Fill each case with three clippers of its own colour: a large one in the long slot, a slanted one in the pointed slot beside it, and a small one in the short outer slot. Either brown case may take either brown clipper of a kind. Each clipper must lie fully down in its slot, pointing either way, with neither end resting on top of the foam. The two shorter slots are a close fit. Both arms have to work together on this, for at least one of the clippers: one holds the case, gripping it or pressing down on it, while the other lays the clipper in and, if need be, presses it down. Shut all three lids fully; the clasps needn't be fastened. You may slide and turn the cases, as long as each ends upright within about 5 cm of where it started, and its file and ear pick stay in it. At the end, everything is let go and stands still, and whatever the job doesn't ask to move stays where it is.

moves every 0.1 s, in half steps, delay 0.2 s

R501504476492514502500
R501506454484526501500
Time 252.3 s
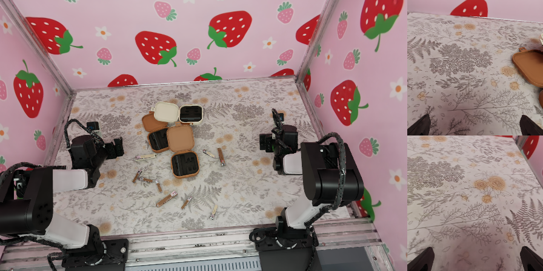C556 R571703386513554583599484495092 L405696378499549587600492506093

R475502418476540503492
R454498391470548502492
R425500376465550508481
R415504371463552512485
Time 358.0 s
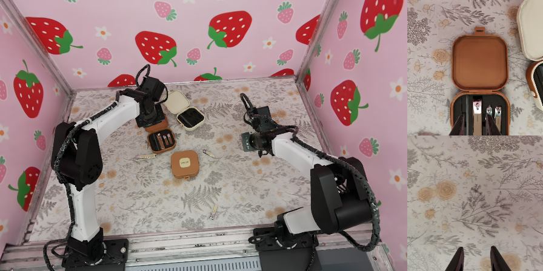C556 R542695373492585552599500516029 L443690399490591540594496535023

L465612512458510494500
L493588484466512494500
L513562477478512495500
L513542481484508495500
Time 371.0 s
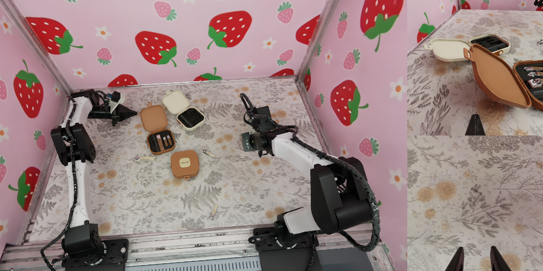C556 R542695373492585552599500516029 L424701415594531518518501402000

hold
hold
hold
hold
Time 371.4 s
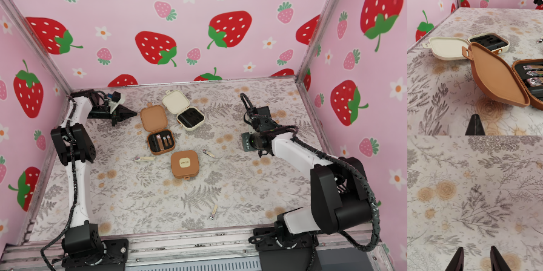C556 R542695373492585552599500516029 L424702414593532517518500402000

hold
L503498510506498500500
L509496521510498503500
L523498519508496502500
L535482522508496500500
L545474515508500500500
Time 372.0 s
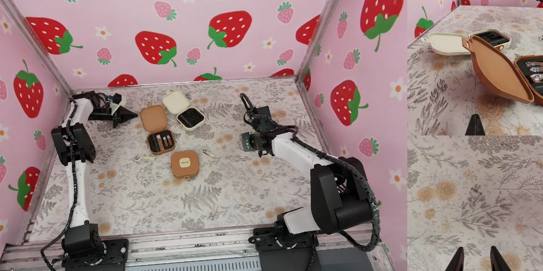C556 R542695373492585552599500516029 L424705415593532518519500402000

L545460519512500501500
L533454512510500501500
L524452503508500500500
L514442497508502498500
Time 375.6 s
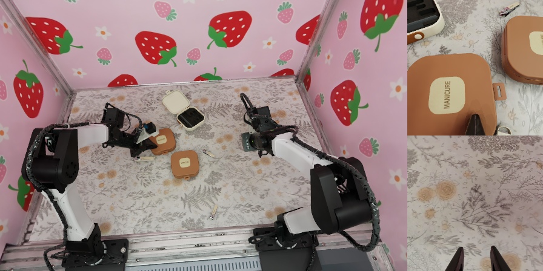C556 R542695373492585552599500516029 L449707376571568518524500403000

L494508498
L494508498
L494508498
L494508498
R483498481500478500500 L494502496
R464498460498454502500 L496496492494500504500
R446500425496420500500 L488476495496496504500
R430504398492394500500 L482456501498492504500
R428510384490380495500 L462434506498472506514
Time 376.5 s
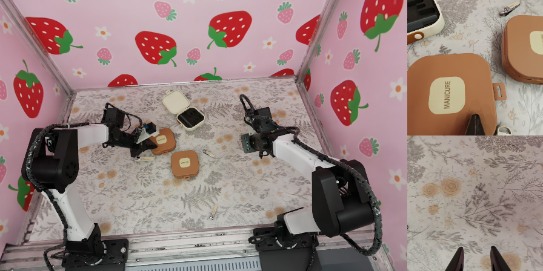C556 R540694370487585551597499526029 L449707376571569518524501403000

R433514380490372493500 L450414507498454506507
R441516380490372493500 L432410506500424504509
R444514383492372494500 L422418500498402504500
R446510385494372494500 L420446490494390504515
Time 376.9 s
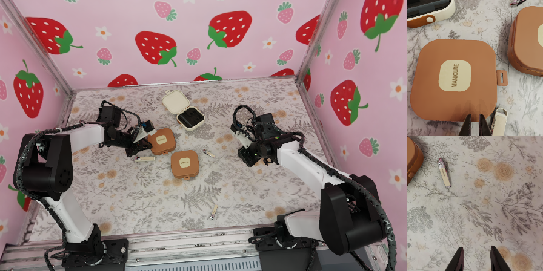C556 R533694359468586539576498565029 L444704375562575523534500406009

R448506391494374496500 L422462490492384504511
R448502399496376496500 L446466491496404498511
R449504401496376496500 L473464488500424494506
R452506397496378496500 L472468490500426492500
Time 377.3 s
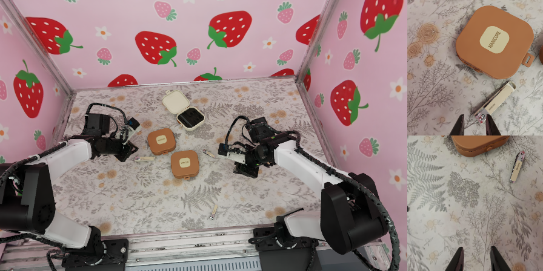C556 R525696343457589511518497598029 L429698369532583546580502440025

R454508397494378496500 L460472492496418492500
R454510399494382496500 L458478494496426492500
R453514403496384496500 L462484492497438490500
R456522397494396494500 L480482497501462490500
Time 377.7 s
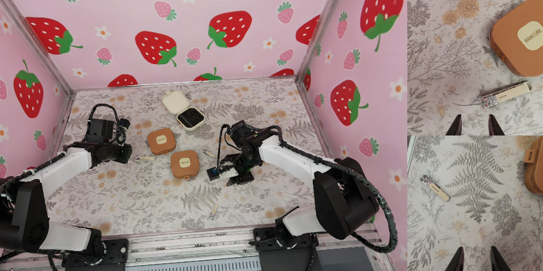C556 R516697331461591488458495591029 L423698365510585551597504474029

R460528392490406491500 L496478502505480490500
R473538408490426491500 L506476504507492490500
R484544429492444492500 L512476507507500488500
R498538460494468494500 L516476507507502488500
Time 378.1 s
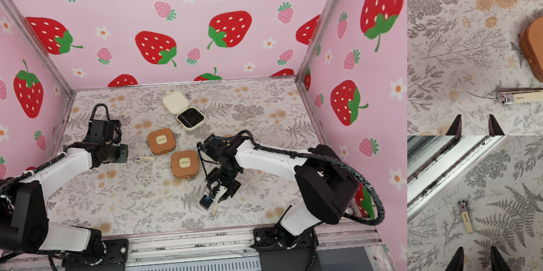C556 R507700318473592472420495560029 L418698364499587549600504495029

R505530476496482494500 L516476507507504488500
R511522483494492494500 L516478509507504490500
R515516483494494492500 L514484509504504492500
R517514481492496492500 L510490507502504494500
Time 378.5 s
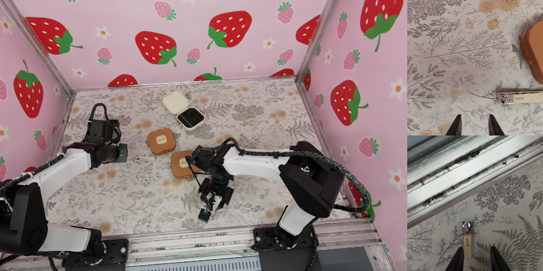C556 R503705312480592467409495541029 L418697364499586550600503497029

R519512479490496491500 L506492506
R521512479491496489500 L504492508
R521512479491496489500 L502492506
R519510481490496491500 L500494506
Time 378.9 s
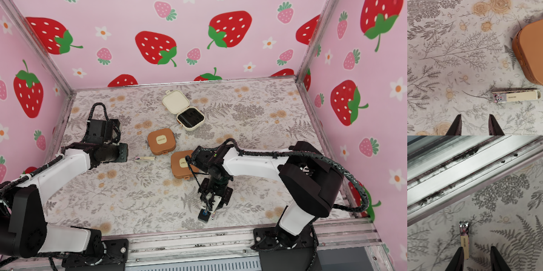C556 R502706312480592467409494540029 L420696364502586551600500496029

R515506483492498494500
R509500488494498496500
R504498492
R500498496
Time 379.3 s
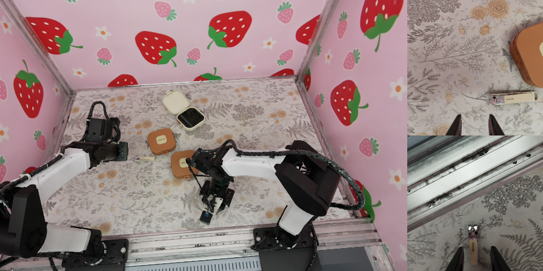C556 R504707310484592465408499539029 L420695365503586552600499496029

hold
R496498500
R496498500
R496498500
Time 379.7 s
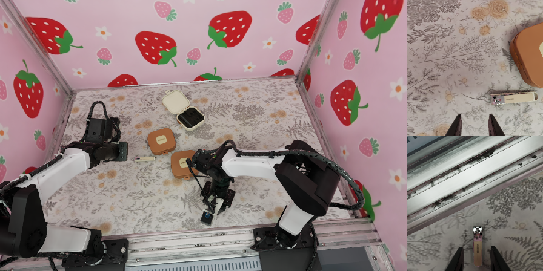C556 R505708309485592464408500538029 L420695365503585552600499496029

R496498500
R496498502
R498498502
hold
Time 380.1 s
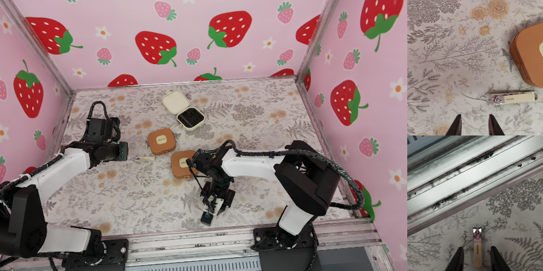C556 R505707309485592463408500539029 L420695365503585552600499495029

R498498502
R496508506502500502500
R493518510504498504500
R498526508504500502500
R504530506502500500500
R508528502
R506526504
R504520506
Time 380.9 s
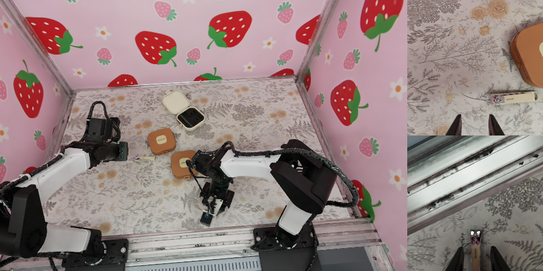C556 R505710309485592463407500538029 L420695365503585552600500495029

R502516506
R504512506
R504510504
R506510504
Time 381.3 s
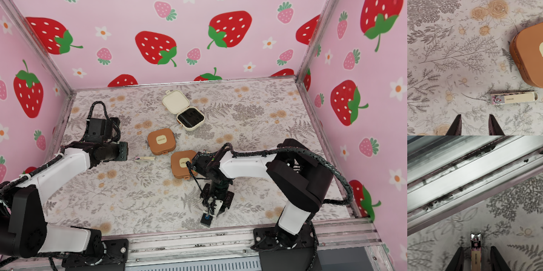C556 R505712309485592463407500538029 L420695365503585552600500495029

R506510502
R506508502
R504504502
R502502504
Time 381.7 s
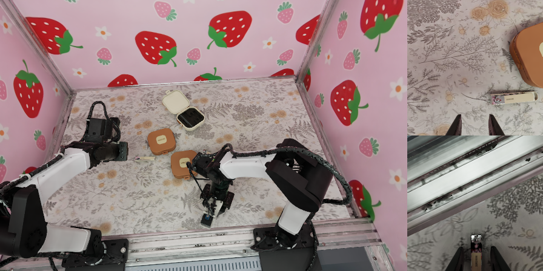C556 R505713309485592463407500537029 L420695365503585552600500495029

hold
hold
hold
hold
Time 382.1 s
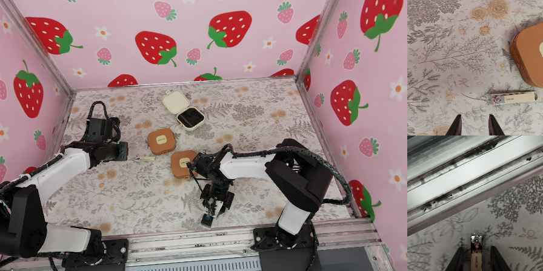C556 R505713309484592463407499537029 L420695365503585552600500495029

hold
R502500500500500498495
R500500500500500500495
R500500500500500500492
R500498500500500500492
R500498500500500500492
R500498500500500500492
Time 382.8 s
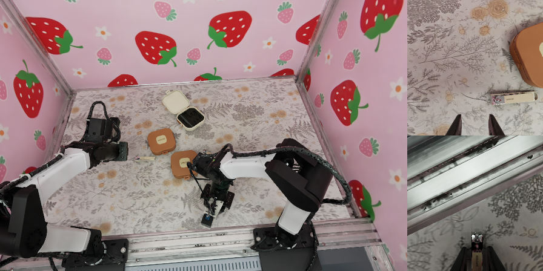C556 R505713310485592464407499538021 L420695365503585552600500495029

R502494496498500498493
R504490494498500498494
R508474492496500496495
R509460490494500494495
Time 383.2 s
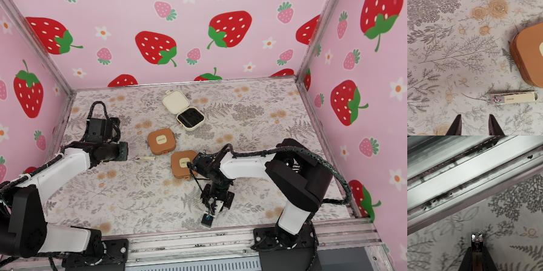C556 R505713310485592463407500538011 L420695365503586552600500495029

R504430502494508496495
R495406514494514498506
R479386555498534504500
R467380584498552508500
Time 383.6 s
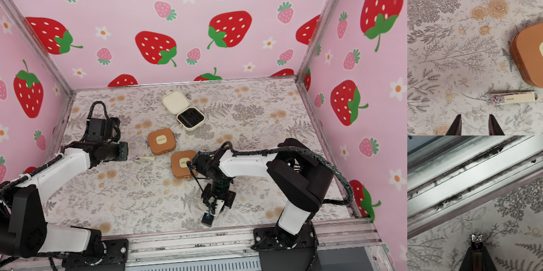C556 R506709309488591461408504538010 L420695365503586552600500495029

R463394618494572508500
R465408632489584509500
R466434642486592507500
R464452648484596507500
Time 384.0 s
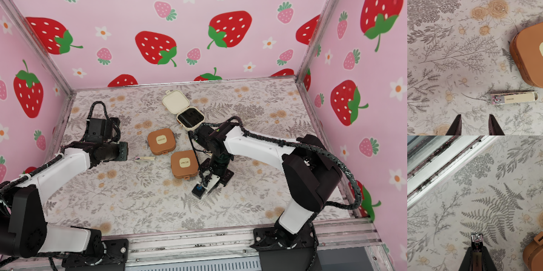C556 R501693327474592470421498561010 L420695365503586552600500495029

R459462656485598511500
R455464666489600515500
R452468676495600520500
R452472684499602522500
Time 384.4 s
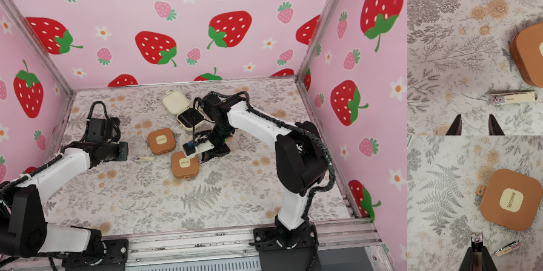C556 R498687352461590482459500591010 L420695365503586552600500495029

R454478686503602522500
R459482692505602520500
R463490694509602519500
R469496699511602517500
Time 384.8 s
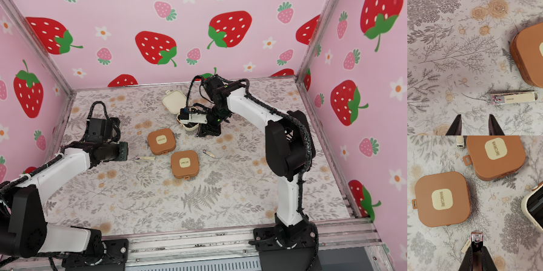C556 R494686378452588502507501600010 L420695365503586552600500495029

R469508693515598517500
R469514691519592519500
R469540659515574517500
R469558630511558515500
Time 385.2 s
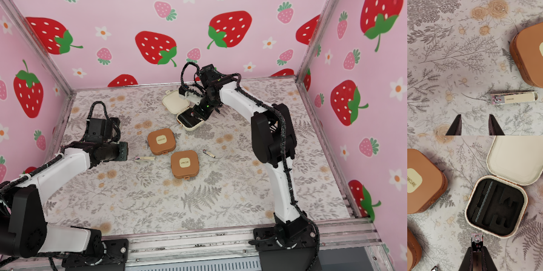C556 R490690402455586523546501589010 L420695365503586552600500495029

R475556593511542513500
R480546571513532511500
R483514551515520511500
R481492545517514511500
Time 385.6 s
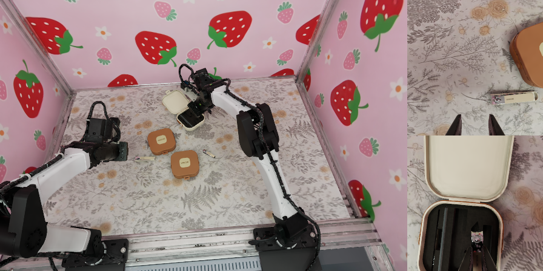C556 R487706420464586536572501570010 L420695365503586552600500495029

R482482537516508509500
R482482531514506509500
R484484527512504507500
R484482527514504509500
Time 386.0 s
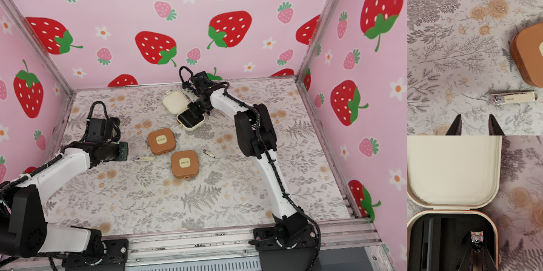C556 R487709423465585539575501566010 L420695365503586552600500495029

R482480527514504509500
R482480527514504509500
R487482521512504507500
R491488518508502504500
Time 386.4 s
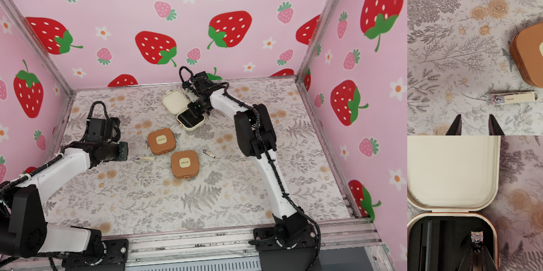C556 R487708424464584541576500565010 L420695365503586552600500495029

R493492510
R496496506
hold
hold
